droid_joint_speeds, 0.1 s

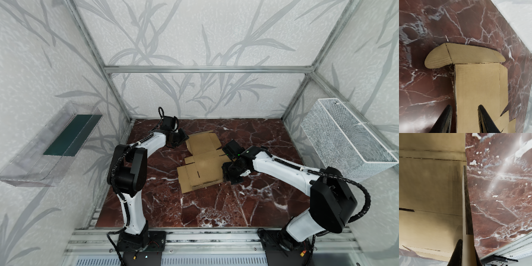R joints 37 96 66 -49 -15 112, 240 -69 86, -3 32 -95, -96 -28 -7, 2. L joints -11 116 82 -18 20 -43, 491 140 91, 48 -46 -75, 24 -75 61, 32. Camera -49 60 798, 64 0 -77, -1 -100 0

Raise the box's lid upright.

[0.00, 0.00, 0.00, 0.00, 0.00, 0.00, 1.00, 0.02, 0.00, -0.04, 0.07, 0.06, -0.02, 0.86]
